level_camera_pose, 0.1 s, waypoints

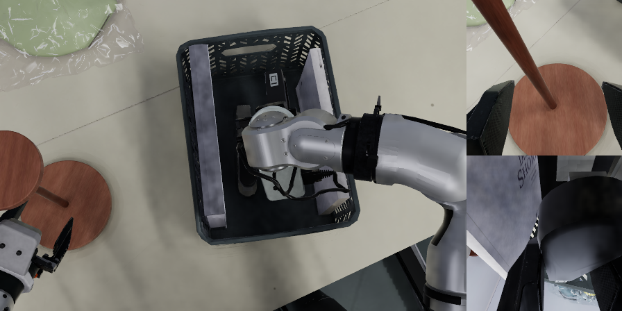R 65 695 238, 17 87 47, -96 25 -10, 29. L -254 709 105, 25 48 84, 90 22 -39, 61. Camera 833, 0 97 26, 100 0 0
R516674309517587547404525490029 L437677276525548584590522461061

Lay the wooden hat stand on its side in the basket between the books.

R517680309514586548404523487014 L435680279522548585594513468061
